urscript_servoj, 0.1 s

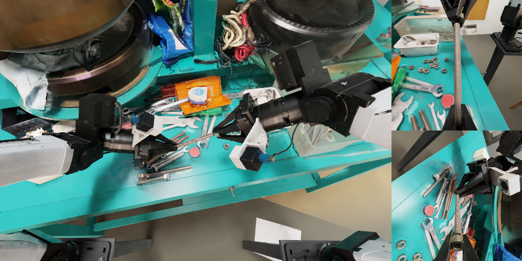R joints 26 85 60 -34 -47 -118, 255 -49 170, 0 81 -58, 40 54 74, 16. L joints -19 91 33 16 62 38, 249 64 101, 3 -95 -32, -100 -4 2, 9. Camera 53 2 551, 47 1 -88, 1 -100 0
servoj([0.4534, 1.4833, 1.0539, -0.6019, -0.8164, -2.0526]) # right
rq_move(211) # right
servoj([-0.3351, 1.5910, 0.5700, 0.2711, 1.0855, 0.6624]) # left
rq_move(231) # left

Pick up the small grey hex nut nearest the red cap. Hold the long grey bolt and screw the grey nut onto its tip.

servoj([0.4543, 1.4858, 1.0520, -0.6026, -0.8165, -2.0505]) # right
rq_move(255) # right
rq_move(255) # left
